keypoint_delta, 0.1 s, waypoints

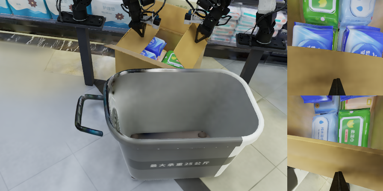R 295 870 1088, -39 91 -9, 35 24 90, 0. L 32 898 1152, 28 95 -11, -33 -1 -94, 0. Camera 1203, 3 76 64, 100 -4 0

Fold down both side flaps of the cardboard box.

R449520512517510544522504543 L496461453494503518495501517
